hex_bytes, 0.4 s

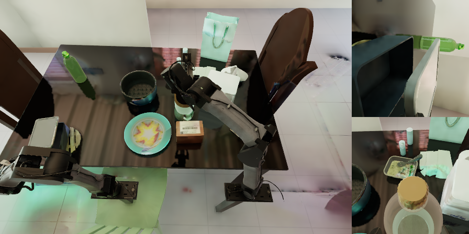R 33 569 532, 5 50 86, 100 0 -6, 54. L -645 786 308, -16 35 92, -7 -94 34, 10. Camera 923, -1 85 52, 100 1 0

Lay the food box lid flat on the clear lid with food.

8008008008008008006B57C88008038077DC806FFF
